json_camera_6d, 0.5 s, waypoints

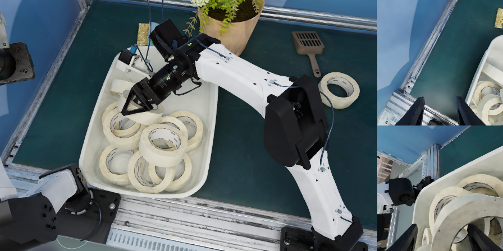R -140 -45 691, -78 55 32, 17 -30 94, 62. L -361 -118 590, -20 -8 98, 95 -24 18, 42. Camera 746, 0 -47 -88
{"right": {"position": [-0.140, -0.045, 0.691], "rotation": [-0.607, -0.782, -0.143, 0.169, -0.303, 0.938], "gripper": 0.062}, "left": {"position": [-0.361, -0.118, 0.590], "rotation": [-0.215, -0.968, -0.128, 0.955, -0.236, 0.180], "gripper": 0.042}}

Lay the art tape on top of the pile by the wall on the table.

{"right": {"position": [-0.140, -0.044, 0.692], "rotation": [-0.604, -0.784, -0.143, 0.169, -0.301, 0.939], "gripper": 0.000}, "left": {"position": [-0.355, -0.102, 0.607], "rotation": [-0.274, -0.961, -0.033, 0.950, -0.276, 0.146], "gripper": 0.042}}
